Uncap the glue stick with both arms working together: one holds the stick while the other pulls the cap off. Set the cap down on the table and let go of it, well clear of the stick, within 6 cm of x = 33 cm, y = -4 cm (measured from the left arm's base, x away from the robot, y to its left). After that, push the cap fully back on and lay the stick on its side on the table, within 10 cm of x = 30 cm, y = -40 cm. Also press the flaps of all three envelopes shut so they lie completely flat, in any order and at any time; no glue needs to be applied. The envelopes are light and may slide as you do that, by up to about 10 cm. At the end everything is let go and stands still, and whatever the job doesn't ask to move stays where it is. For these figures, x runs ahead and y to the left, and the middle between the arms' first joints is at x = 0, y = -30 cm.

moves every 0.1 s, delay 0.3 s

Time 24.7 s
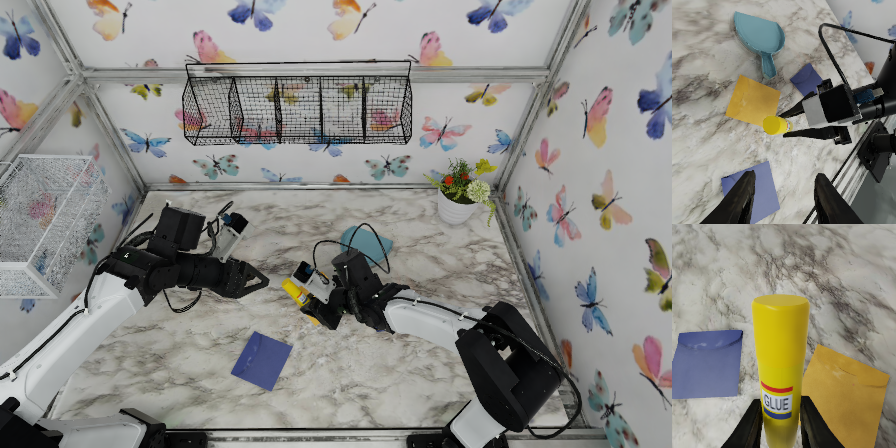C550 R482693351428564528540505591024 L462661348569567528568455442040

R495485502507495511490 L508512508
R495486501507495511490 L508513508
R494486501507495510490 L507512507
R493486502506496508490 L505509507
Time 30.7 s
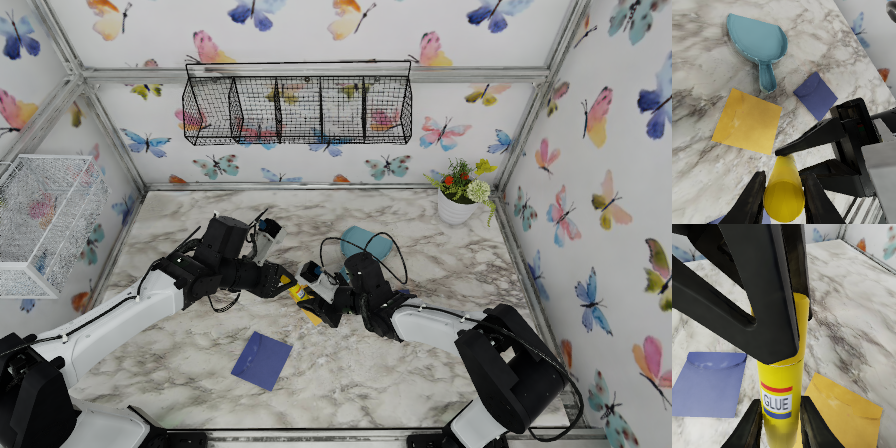C550 R480687352417547530534500594024 L475672355567567531570457443025

R513538493490503489490 L498466509508499495490
R504515497496500496490 L501475504506501496490
R498497502 L501480503505501497490
R495491503503499503490 L501481503504501497490
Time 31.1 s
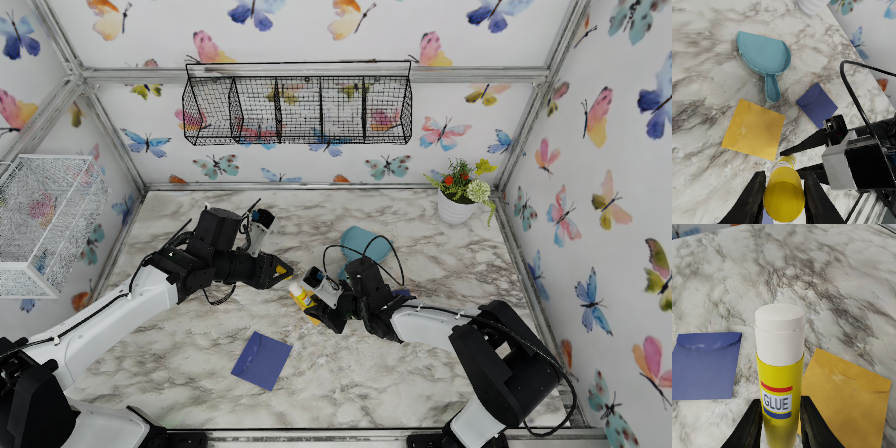C550 R484697350423558528539506592024 L473667358567565536571458443025

R495492503503499502490 L500482502504501497490
R495492503503499502490 L500487501503501498490
R496492503503499502490 L499494500
R496492504503499502490
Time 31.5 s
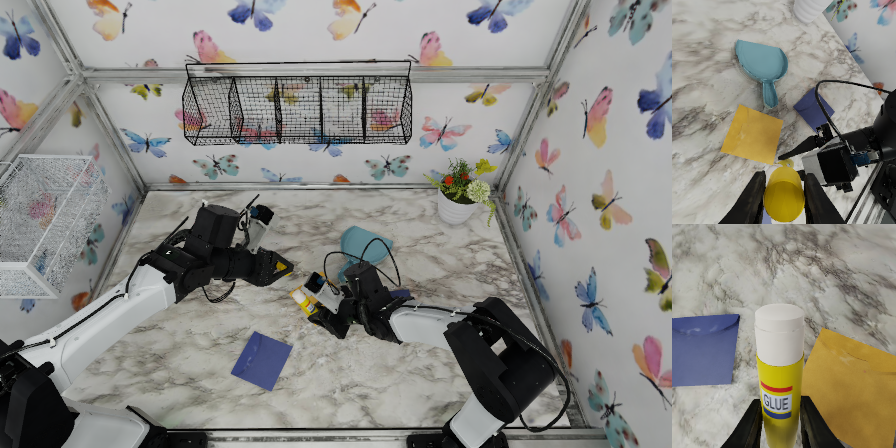C550 R486701349426562527540508591024 L474664358568563537570458442025

R497493503502499502490 L500502500
R497494502 L500503500
R497495501 L500502500
R498497500 L500502500
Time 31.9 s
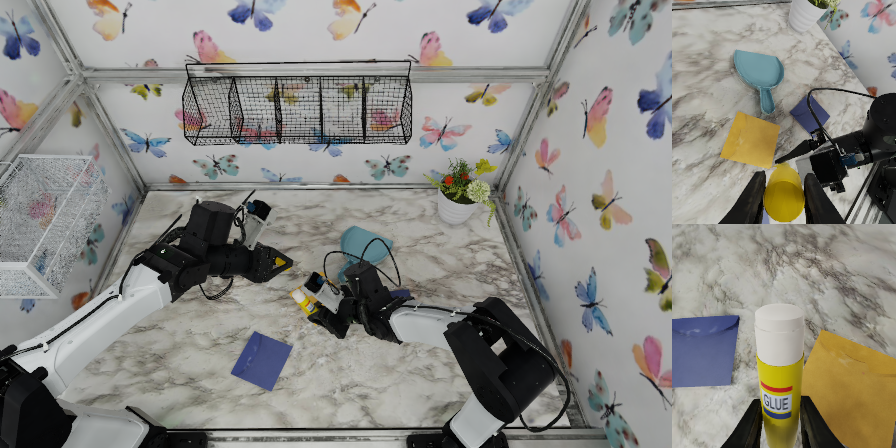C550 R485700350426561527539507592024 L473661359570561538569458441025

R499498500 L500503500
L500502500
L500503500
L500502500
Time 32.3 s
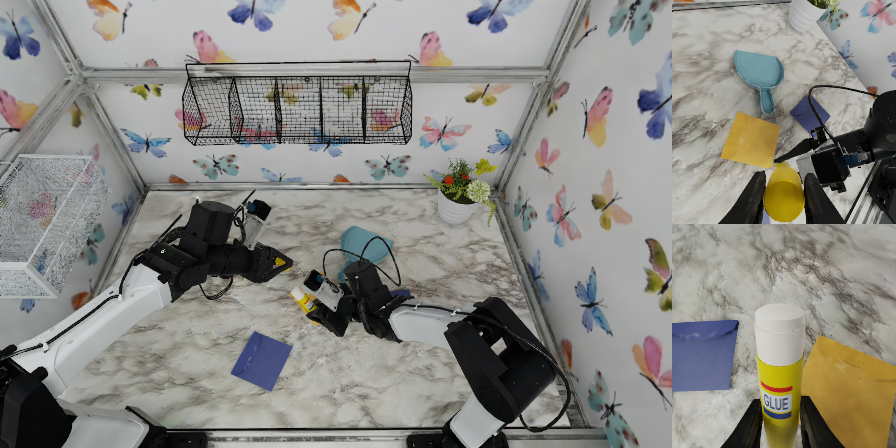C550 R485699350425560528539506592024 L473661359570561538569459440025

L500502500
L500502500
L494507500499498502490
L487511501499497504490
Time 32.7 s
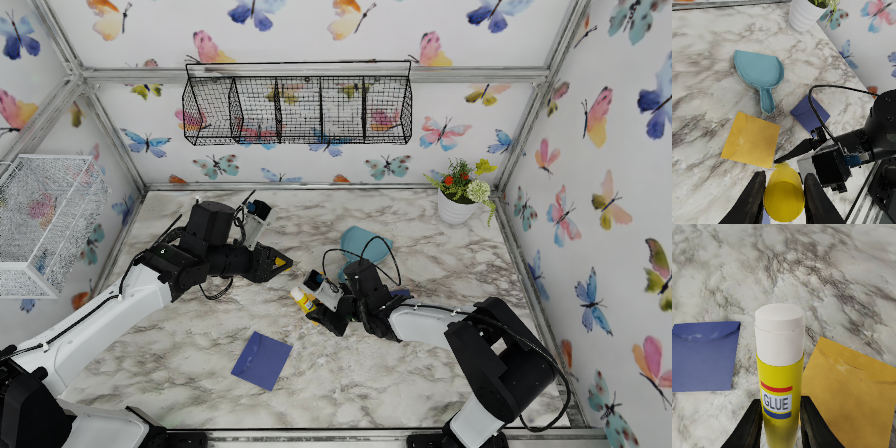C550 R484699350424560527538507592024 L473661359570561538569459440025

L476520502499495508490
L466529502499493512490
L461535499499493514490
L459537497499493515490
L458535497499493515490
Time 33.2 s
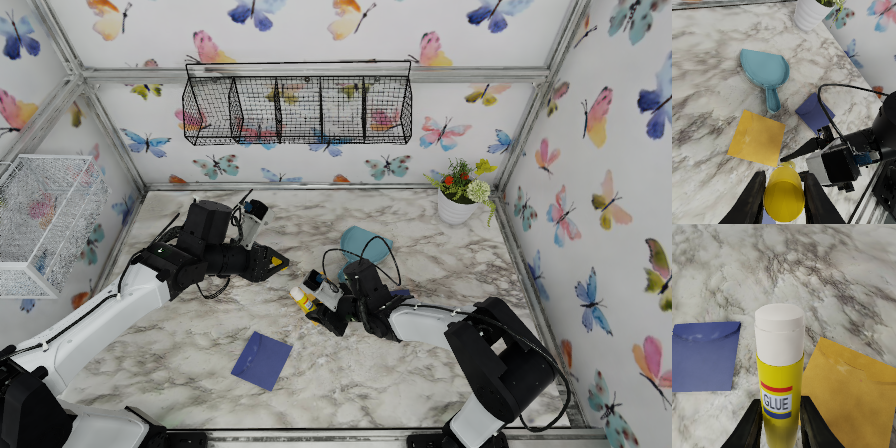C550 R484699350424560527538507592024 L470663360567563540571461442025

L457534498500493516490
L467526497500495512490
L467527497500495513490
L465528497500494513490
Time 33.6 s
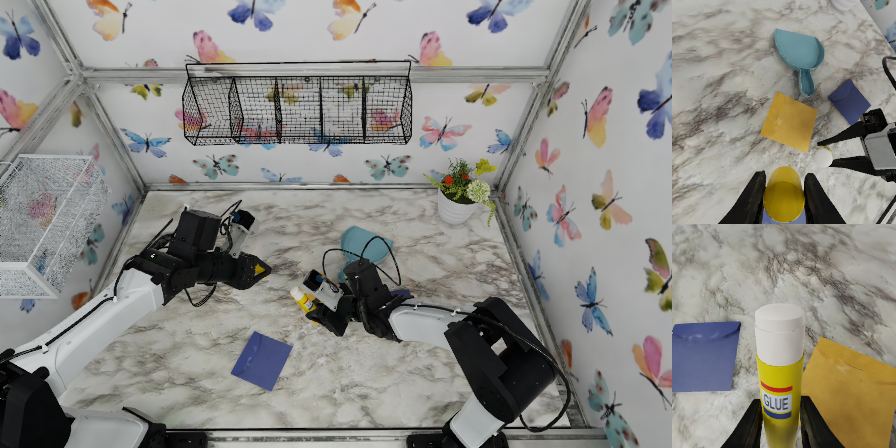C550 R484699350424560527538507592024 L459672361555571543580470448025

L459533497499493515490
L468527497499494512490
L468526498500495512490
L466528498500495512490
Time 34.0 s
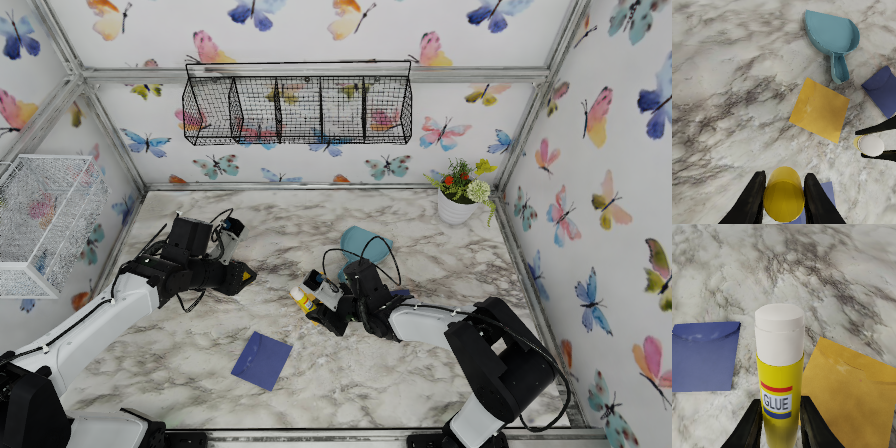C550 R484699350424560527538507592024 L450679361545577545585479452025

L460534498500494514490
L460536499501494513490
L462537500501495511490
L467533501501496509490
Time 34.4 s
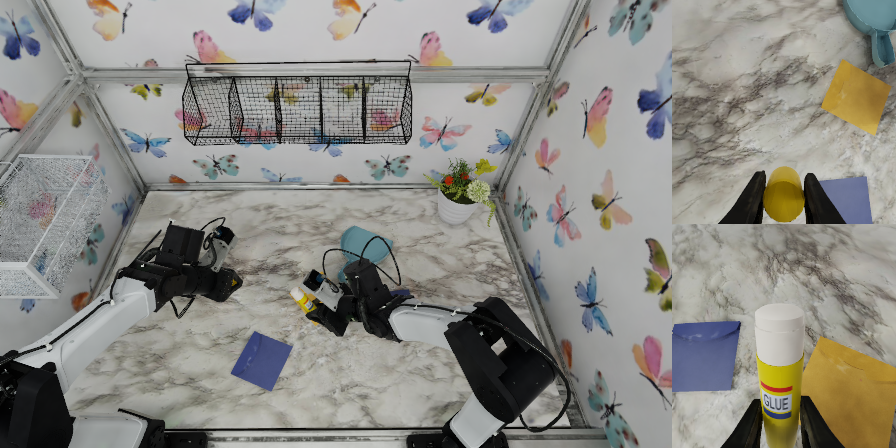C550 R485699350424560527538507592024 L440686361534582547589487457025

L470536502501498507490
L472539502501499505490
L478534501501500504490
L482533500
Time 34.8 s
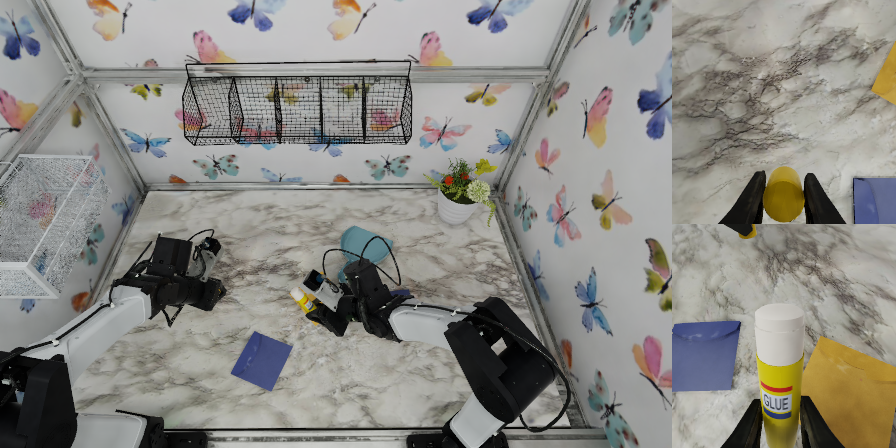C550 R485699350425560527538507592024 L429696361524584548592495462025

L487531501503502501490
L490532500
L495532498
L500522499
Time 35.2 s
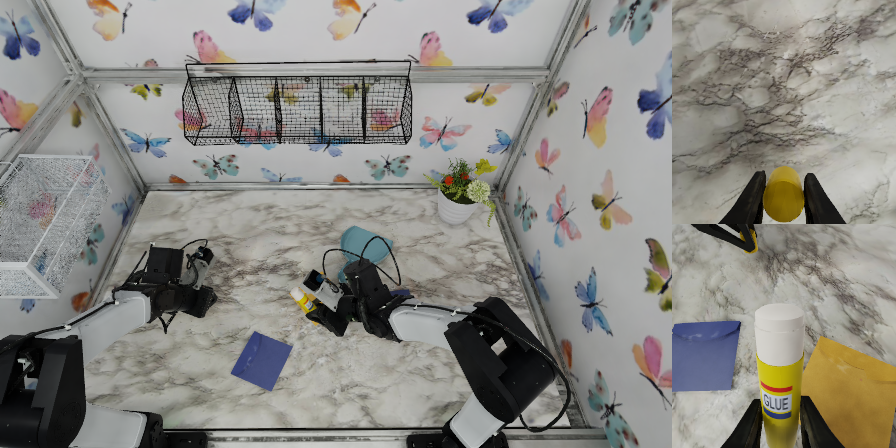C550 R485699350425560527538507592024 L421705362520585548593499463025

L501515500
L501509499
L500508496
L500509493499499500522
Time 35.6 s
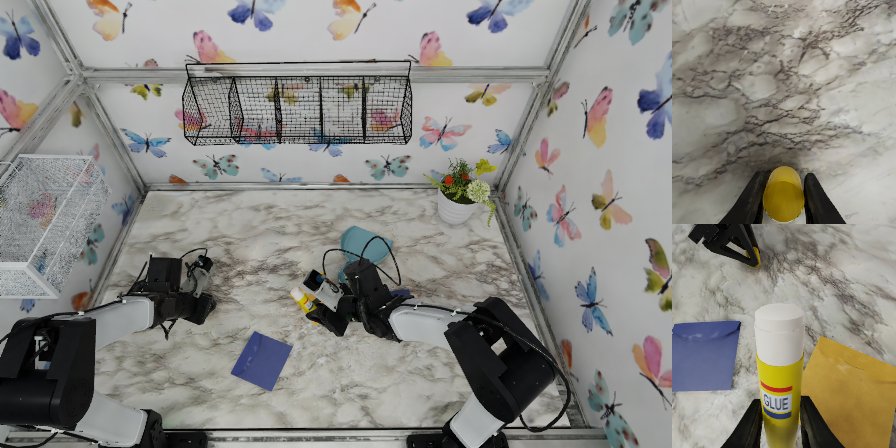C550 R485699350425560527538507592024 L419713362520585548593500463025

L500510492498499500522
L500510491497499500520
L500510491
L500509492
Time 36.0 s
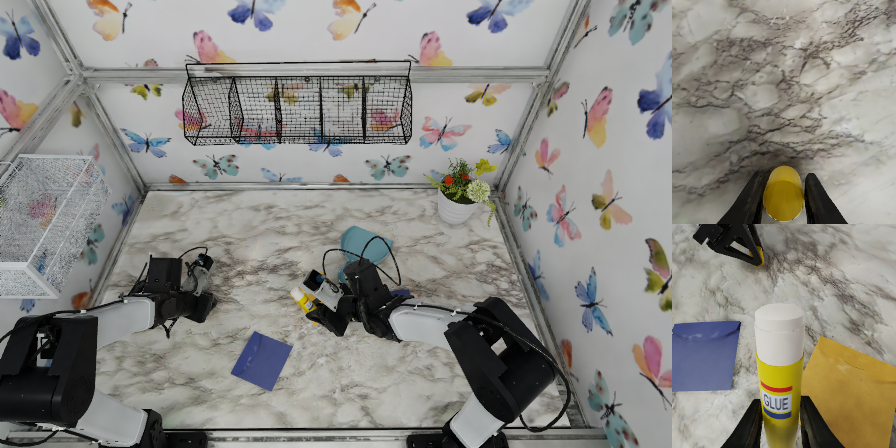C550 R485699350425560527538507592024 L420713364520584551593501462026

L500506495
L499499497
L498492497
L496481493
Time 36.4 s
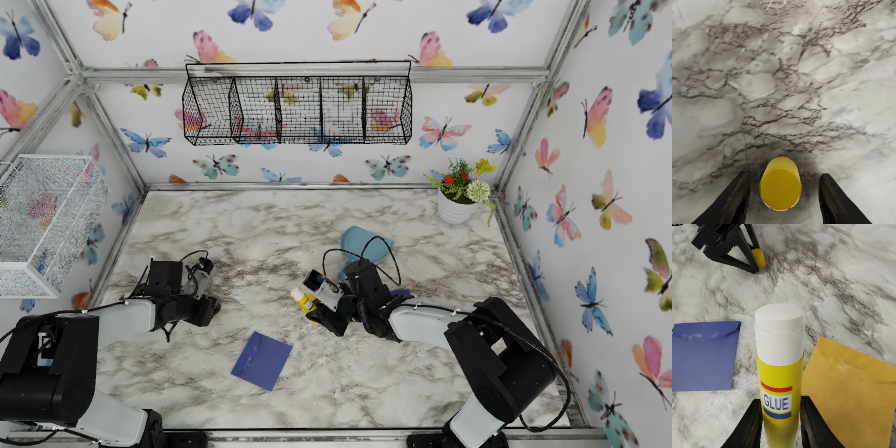C550 R485699350425560527538507592024 L419715362520585549593500462046

L495470490
L494466490
L494469491
L496479494
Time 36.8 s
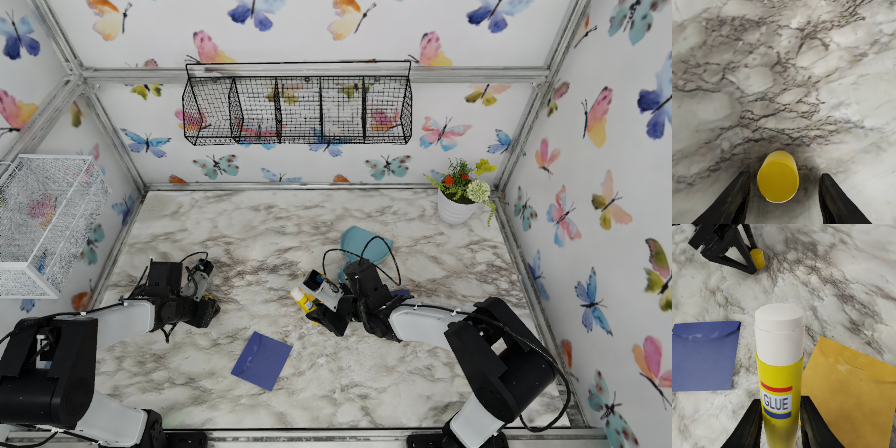C550 R485699350425560527538507592024 L419714361520585549593500462046

L498487496
L500491499
L500490501
L500489503
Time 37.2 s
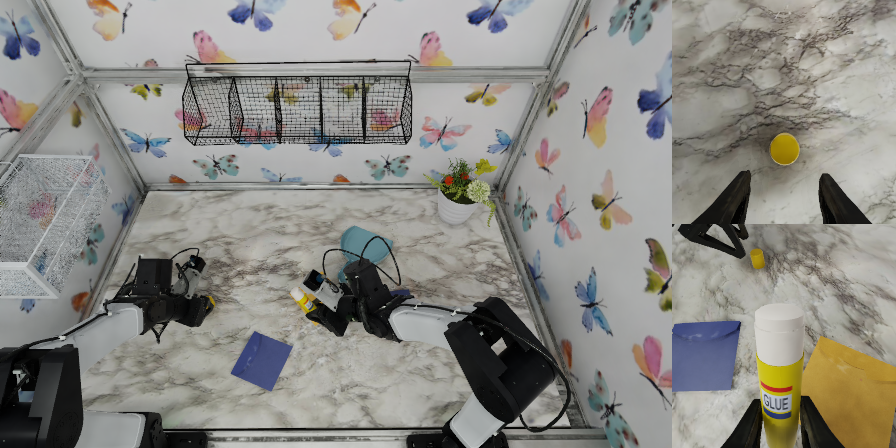C550 R485699350425560527538507592024 L417707358519585549593500464046

L500489504
L500489505503501499500
L501492503
L501496501
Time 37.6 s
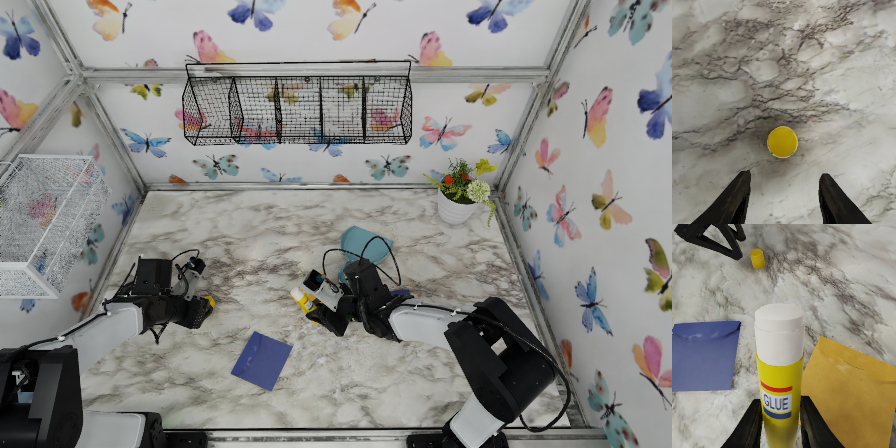C550 R485699350425560527538507592024 L417707357519586547593500464046

hold
hold
hold
hold
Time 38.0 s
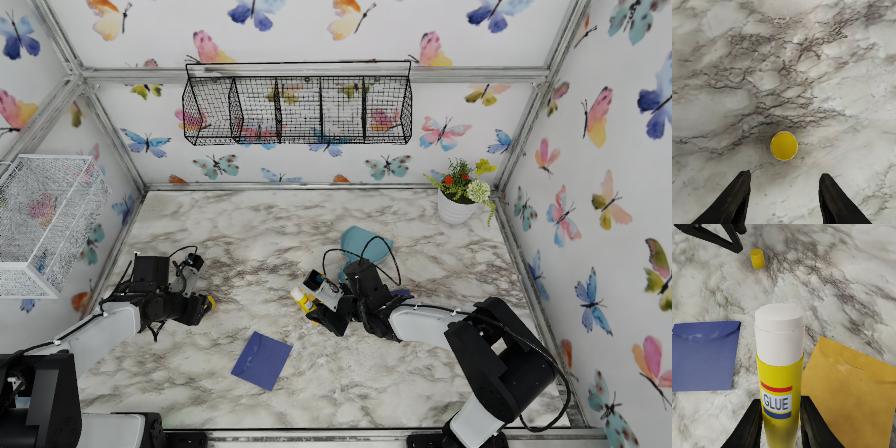C550 R485699350425560527538507592024 L417705358520585549593500463046

L500503502
L501505504
L502511508
L503518512
L504525515
L505526517
L505521515
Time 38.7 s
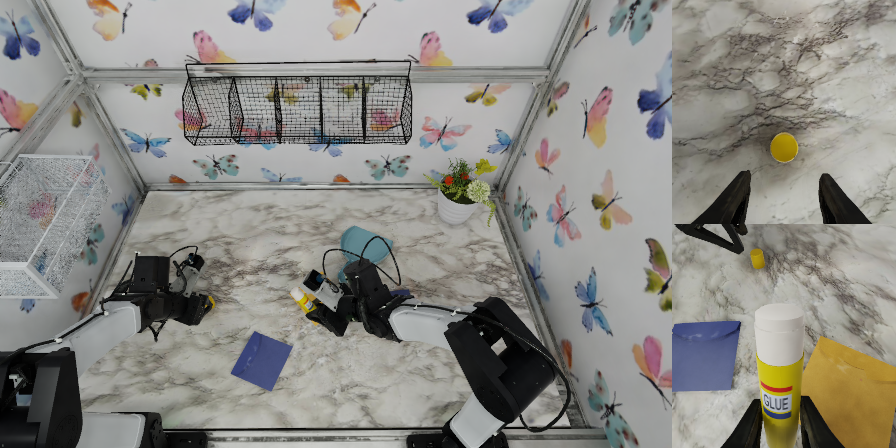C550 R485699350425560527538507592024 L418706359520585549593500463046

L505517513
L503510509
L502508505
L501506502
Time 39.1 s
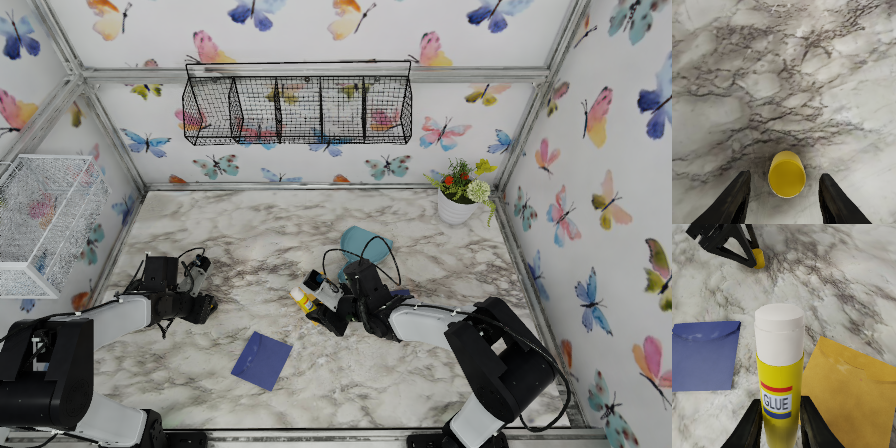C550 R485699350425560527538507592024 L418713363521585548593499462046

L501507500
L501508499499499501495
L501508499498499501495
L500508498
